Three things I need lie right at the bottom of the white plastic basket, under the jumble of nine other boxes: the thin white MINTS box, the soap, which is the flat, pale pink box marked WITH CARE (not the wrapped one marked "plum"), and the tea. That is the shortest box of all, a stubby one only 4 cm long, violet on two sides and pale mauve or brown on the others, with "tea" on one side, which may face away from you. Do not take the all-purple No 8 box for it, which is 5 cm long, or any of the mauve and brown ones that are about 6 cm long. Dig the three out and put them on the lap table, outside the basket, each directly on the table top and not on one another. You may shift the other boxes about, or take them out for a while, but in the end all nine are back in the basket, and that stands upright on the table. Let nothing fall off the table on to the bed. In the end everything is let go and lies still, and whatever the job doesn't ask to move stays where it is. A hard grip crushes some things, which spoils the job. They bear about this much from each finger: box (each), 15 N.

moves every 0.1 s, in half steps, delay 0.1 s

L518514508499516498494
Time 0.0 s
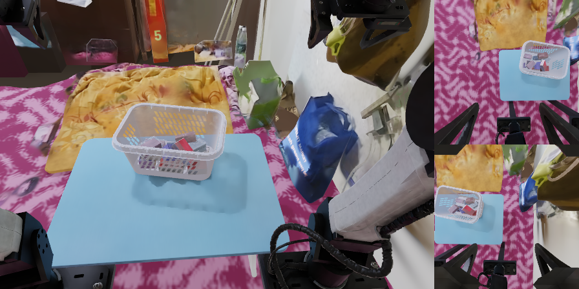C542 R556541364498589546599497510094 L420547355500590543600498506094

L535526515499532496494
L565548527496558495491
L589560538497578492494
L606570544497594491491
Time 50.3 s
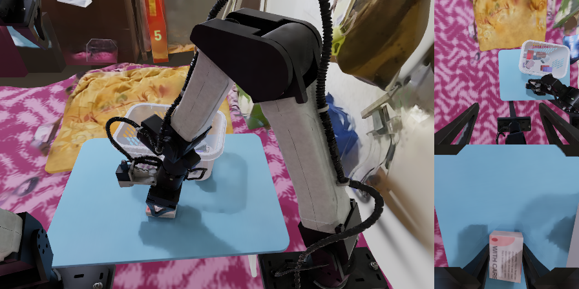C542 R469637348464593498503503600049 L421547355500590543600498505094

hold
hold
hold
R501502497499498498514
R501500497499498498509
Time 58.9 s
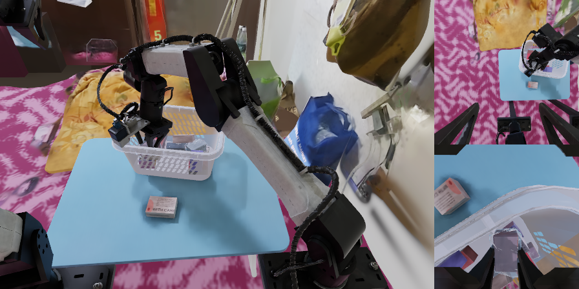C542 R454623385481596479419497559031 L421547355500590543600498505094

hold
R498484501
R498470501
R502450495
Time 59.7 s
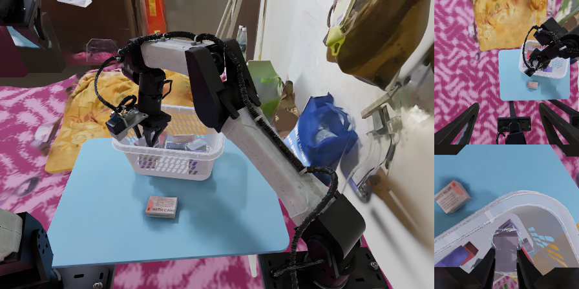C542 R454619385481596480420496559030 L421547355500590543600498505094

R548396493503546497500
R557404505508568497500
R555422522513584500500
R558450541516604498500
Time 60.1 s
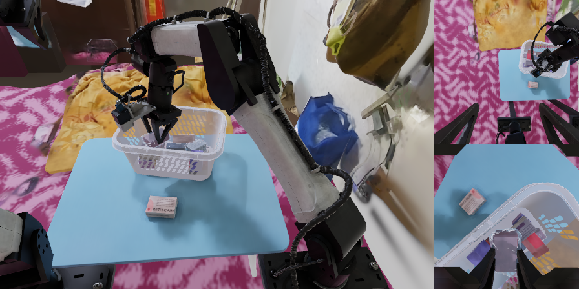C542 R464610382481596479433503575030 L421547355500590543600498505094

R556468560518618496500
R543506563519612495500
R528532558519602495500
R509544541520572497500
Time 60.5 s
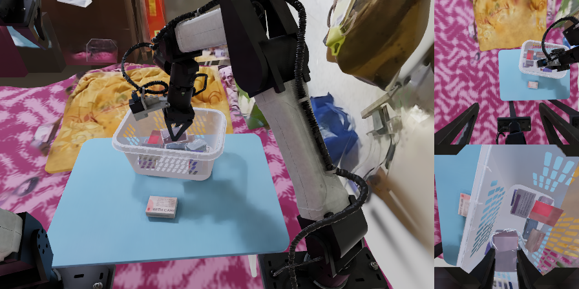C542 R476612386480597490478506597030 L421547355500590543600498505094

R495540532522550501500
R483534530521530505500
R480536527518520504500
R480534520516512503500
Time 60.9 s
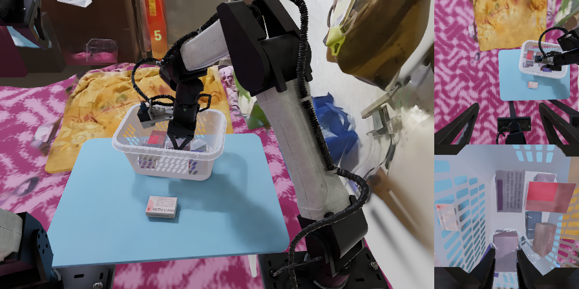C542 R478622387481598497501503600030 L421547355500590543600498505094

R481542513513508500500
R487550505509506497500
R488552502508506497500
R490550502508506497500
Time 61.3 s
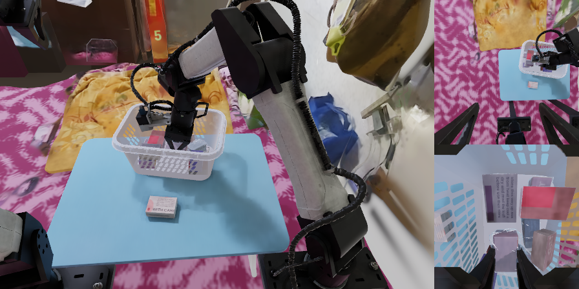C542 R476627389479598500503501600030 L421547355500590543600498505094

R489546504509506497500
R490540502509504497500
R493536498508504497500
R496524500508504497500
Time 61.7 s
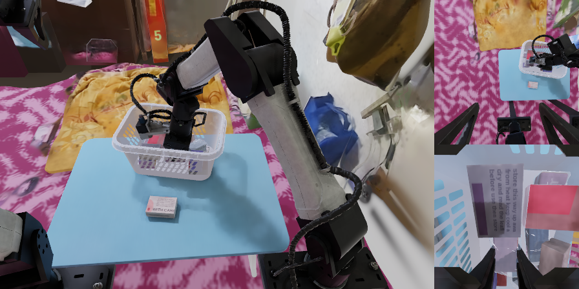C542 R475634388479598500503500600030 L421547355500590543600498505094

R498516501507506495500
R498510501507506495500
R500508500507506495500
R500508500507504495500
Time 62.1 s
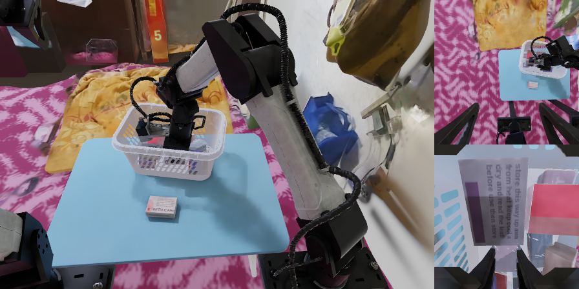C542 R475635388479598501503500600030 L421547355500590543600498505094

R500508500505504496500
R500504500505504496500
hold
hold
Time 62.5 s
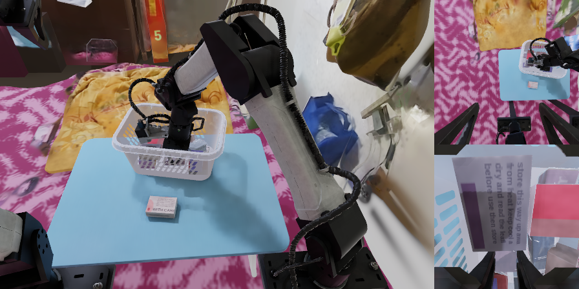C542 R475636388480598503505498600030 L421547355500590543600498505094

hold
hold
hold
hold
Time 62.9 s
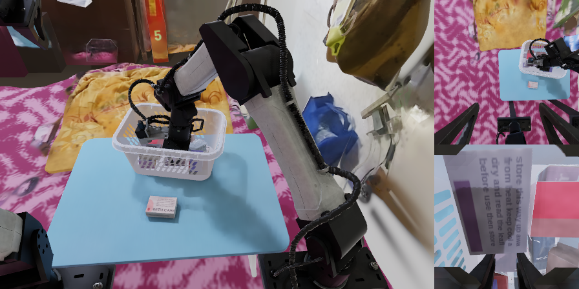C542 R475637388481598504506497600030 L421547355500590543600498505094

hold
R500496500501498502515
R500496500501498502515
R501484502501498502508
R498470507
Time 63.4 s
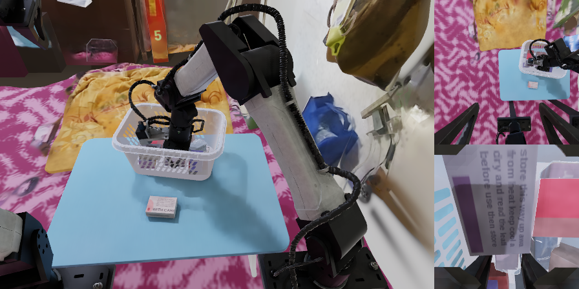C542 R475637388481598503506498600044 L421547355500590543600498505094

R500456506
R499442509
R492414507503498508514
R484388504503498514514
R457356505505496526511
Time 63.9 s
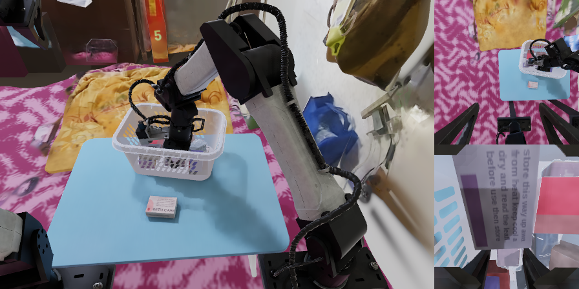C542 R476635387482598503506498600053 L421547355500590543600498505094

R432336502506496538505
R410334499504496545500
R397336493502496551500
R410396488499496543500
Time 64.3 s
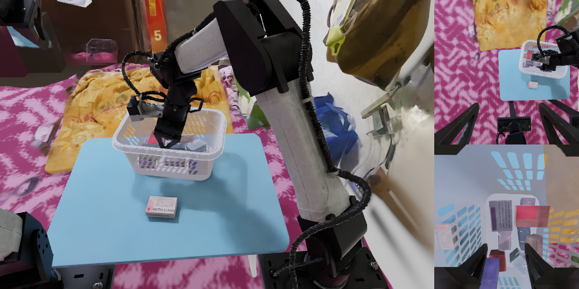C542 R468617389468595507506494600061 L421547355500590543600498505094

R435454486498496535500
R460478491496498525500
R474480499498498518500
R477472502501498515500
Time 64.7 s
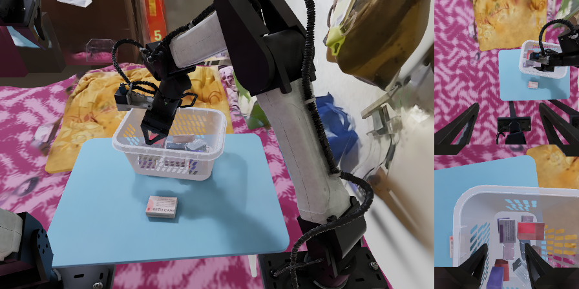C542 R461613387458591505505497600061 L421547355500590543600498505094

R478472504501498515500
R480474503500498513500
R482474502500498513500
R484476504502498510500
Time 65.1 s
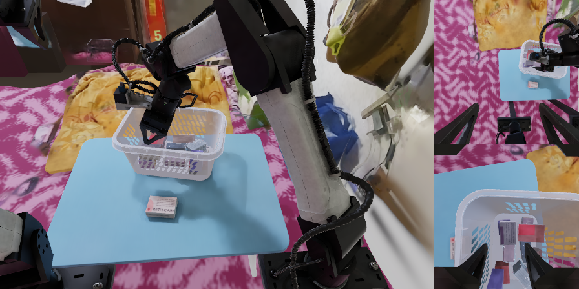C542 R460613387456590504505498600061 L421547355500590543600498505094

R487478505503500508500
R491480505504500505500
R494482507
R496484506
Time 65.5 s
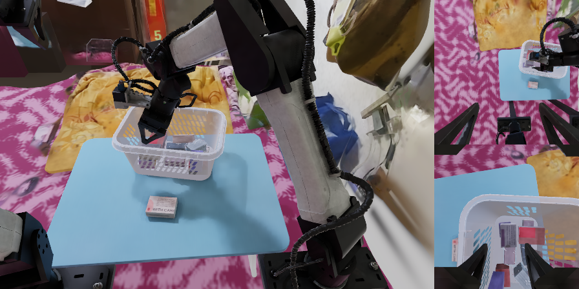C542 R459612387454589504505498600061 L421547355500590543600498505094

R496484506
R498484505
R498488505
R499492503
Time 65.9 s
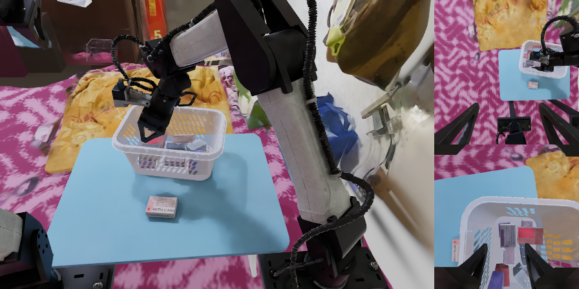C542 R459611387453588504505497600061 L421547355500590543600498505094

hold
hold
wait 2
R497530503
R494560507500498496500
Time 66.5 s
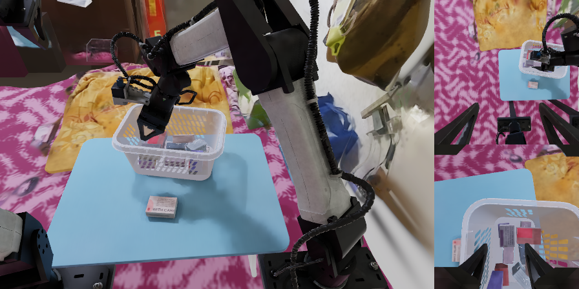C542 R458610387452588505505497600061 L421547355500590543600498505094

R495580504
R499602498497498492500
R505612492494498489500
R513618484491498488500
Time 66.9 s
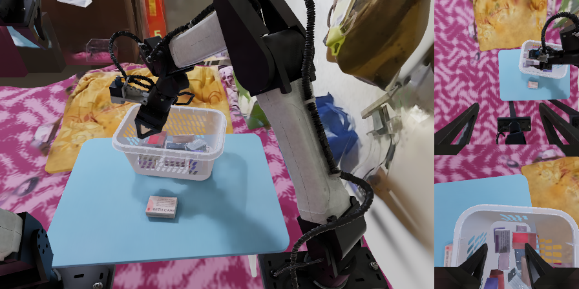C542 R456611390449586509504493600061 L421547355500590543600498505094

R520610480491498486500
R520604480491498486500
R520598478491498488500
R521598477491498486500
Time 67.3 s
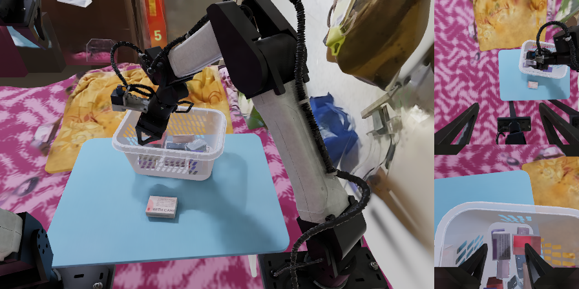C542 R455616390449585509504492600061 L421547355500590543600498505094

R525592476489498487495
R524586478489498487495
R526580478489498487495
R526580478489500487495
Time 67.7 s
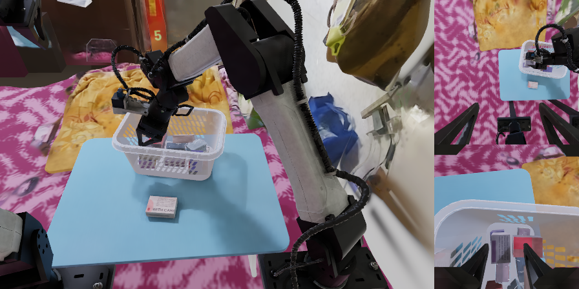C542 R455618390449585509504492600057 L421547355500590543600498505094

R525580476488498485495
R527580475488498485495
R525578476488498485495
R524570478489500487495
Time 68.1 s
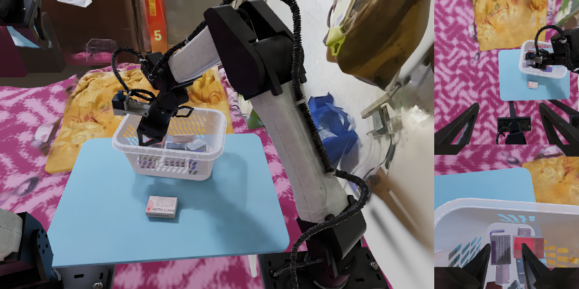C542 R455621390449586508504493600050 L421547355500590543600498505094

R518546485494500489495
R509518497499498496495
R501498504502498499495
R500496504502500499495
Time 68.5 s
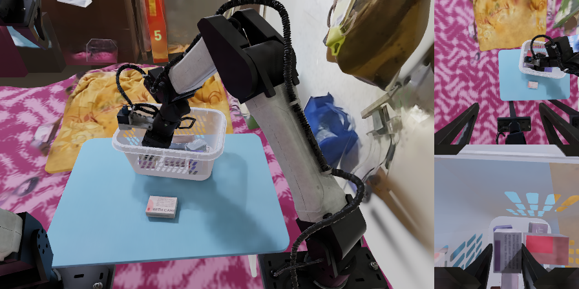C542 R458629387454589504504498600043 L421547355500590543600498505094

R500496504
R500496504
R499496503
R499496503
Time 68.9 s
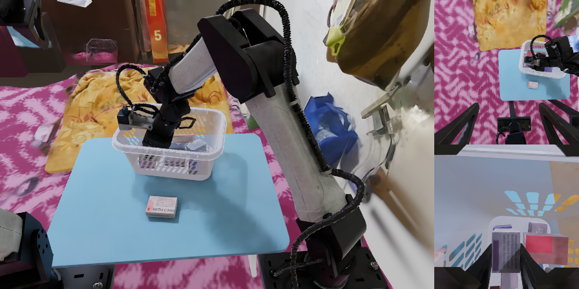C542 R458629387454589504503497600040 L421547355500590543600498505094

R499496503
R499494503
R499496503
R499496503
R499496503501500502495
R499496503501500502495
R498496501
R496496501
R495486504
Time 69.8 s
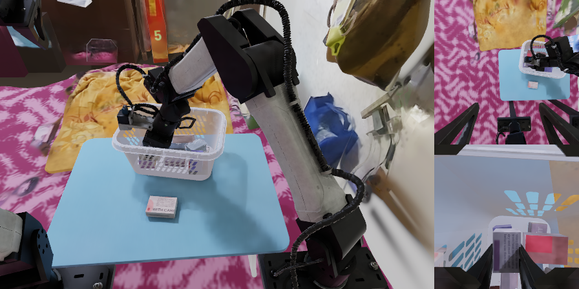C542 R458629387454589504503497600037 L421547355500590543600498505094

R494478507
R495460504
R500446500
R508422497497508499500
R508394499497516499500
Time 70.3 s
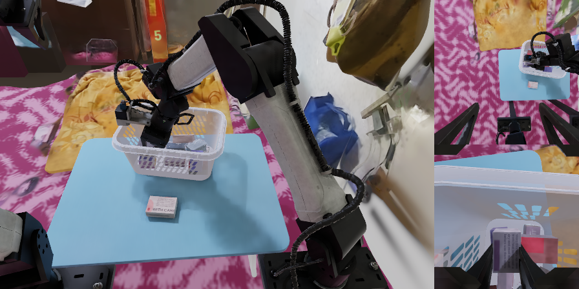C542 R457626389453588505503496600037 L421547355500590543600498505094

R506380515501552502500
R504378533503584503500
R503408544503612503500
R504446545501626504500
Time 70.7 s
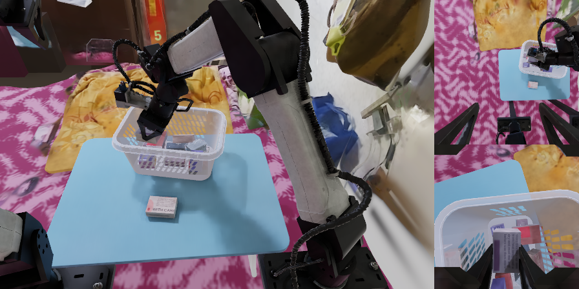C542 R459613391457589515526496596037 L421547355500590543600498505094

R506474551501636504500
R508478561504644505500
R511482564508640505500
R524504553506636504500
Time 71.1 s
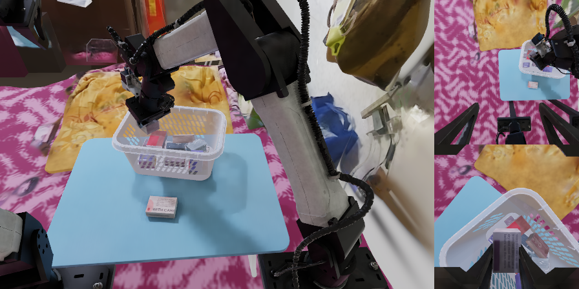C542 R457608395473589538576496565037 L421547355500590543600498505094

R534546534499616498500
R534570524495596493500
R527580516497568492500
R524580506497546492500
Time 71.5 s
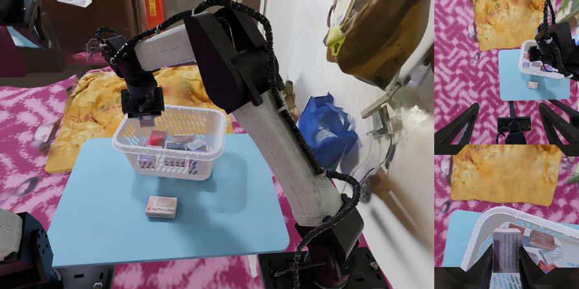C542 R456612400493588548598498519037 L421547355500590543600498505094

R523566498499528492500
R515554499502518493500
R512540498504512494500
R509534497505508496500
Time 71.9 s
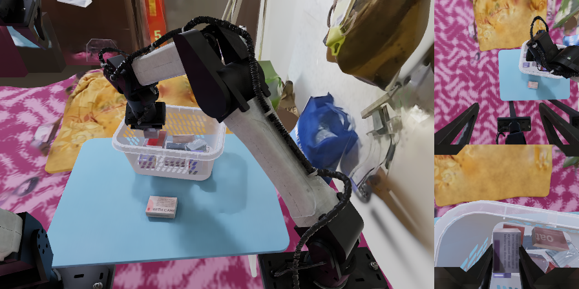C542 R458622399501589545600496506037 L421547355500590543600498505094

R509528497505508496500
R511526496504506494500
R512522498504506494500
R511522496504506494500
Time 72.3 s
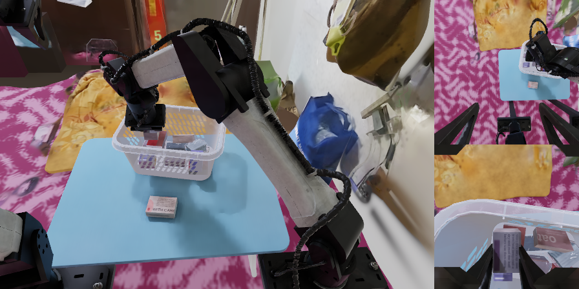C542 R458623399501589546600496505037 L421547355500590543600498505094

R513524495502506495500
R513524495502506493500
R511518496502504495500
R506512498
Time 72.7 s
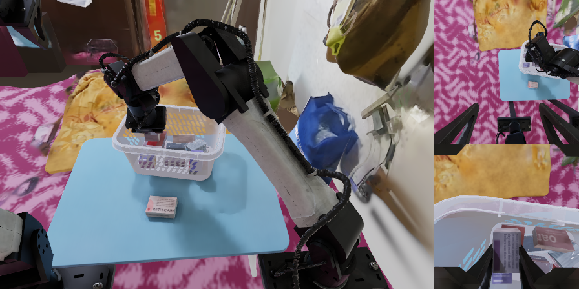C542 R458624399503588547600495503037 L421547355500590543600498505094

R504508499
hold
hold
hold
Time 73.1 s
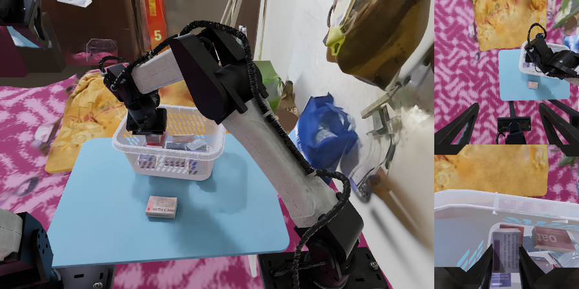C542 R459625399504588548600494502037 L421547355500590543600498505094

hold
hold
R502502499497500499513
R502500499497500499513
R499484503498500501508
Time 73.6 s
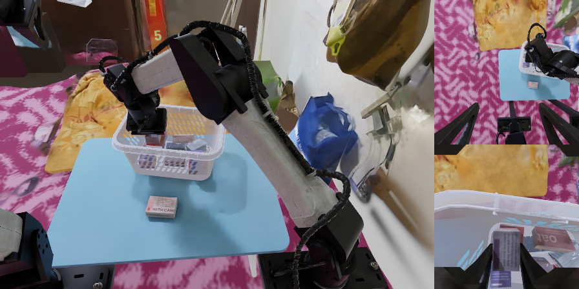C542 R459625399504588548600494502045 L421547355500590543600498505094

R496466506
R496440506
R496416506
R497398474482498504510
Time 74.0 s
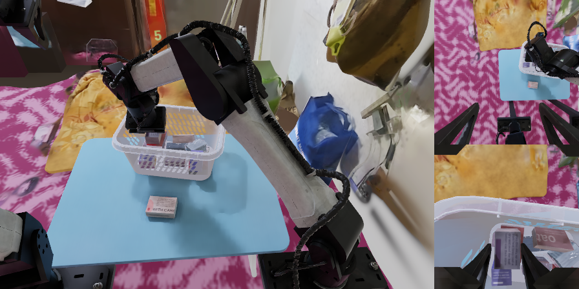C542 R458623400504588548600494502049 L421547355500590543600498505094

R496380444469496509510
R494392402449494519505
R490406369437494525500
R491444388447494524500
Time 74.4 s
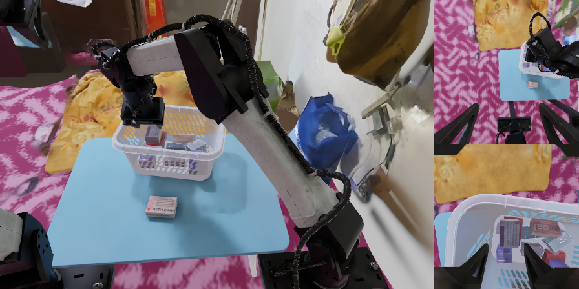C542 R458616394502593536600497503058 L421547355500590543600498505094

R489482417461496521500
R493492445474498516500
R495484463483498513500
R487462483492498514500
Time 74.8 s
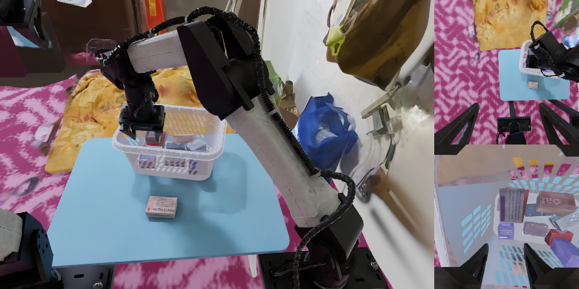C542 R458617383497598518600502504058 L421547355500590543600498505094

R490458489496498512500
R490456491498498511500
R490456491497500510500
R492456495499500509500
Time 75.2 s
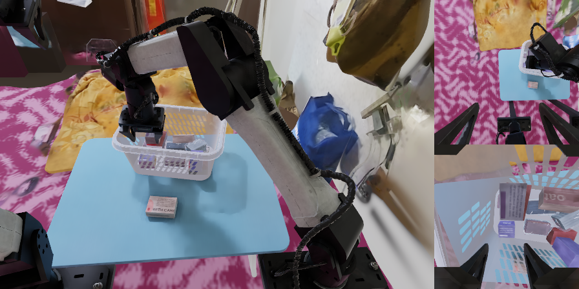C542 R458617382496599516600503504058 L421547355500590543600498505094

R493460498501500508500
R496470500
R499486498
R504502499
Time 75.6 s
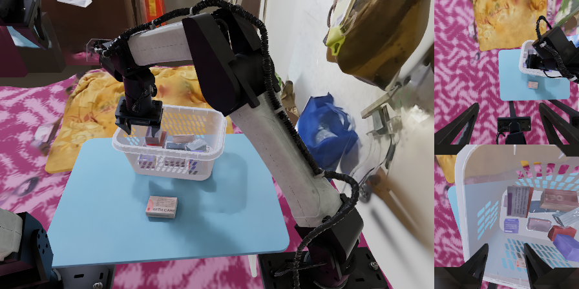C542 R456612382491598517600509505058 L421547355500590543600498505094

R506510498
R506510498
R504508499
R504508499
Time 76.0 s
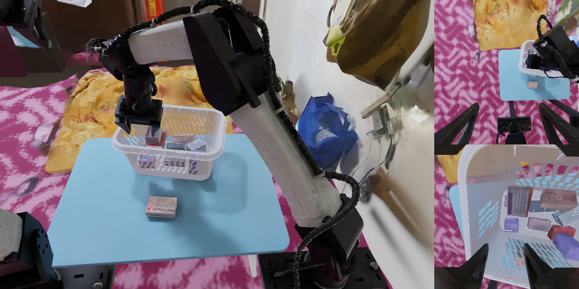C542 R456611382491598517600509505058 L421547355500590543600498505094

R502508499
R502508499
R500508500
R500508500
R500506500
R503534514
R503560526500498496500
R503586525
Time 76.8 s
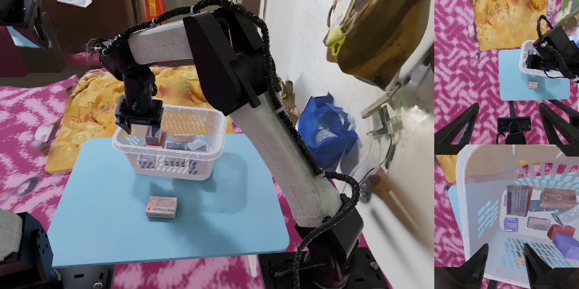C542 R456612382491598516600508505058 L421547355500590543600498505094

R502606523
R501600519
R501590515504494500500
R502578510504494500500
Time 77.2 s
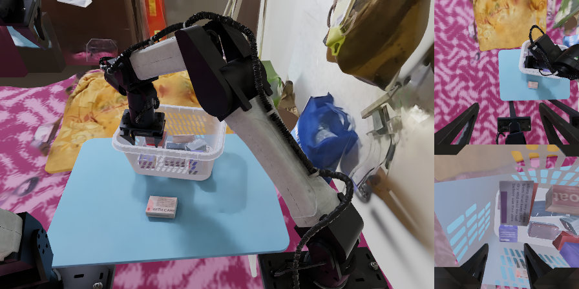C542 R457623383494599514600506504058 L421547355500590543600498505094

R500572511504494500500
R499564509504496500500
R501560508504496500500
R504556505504496499500
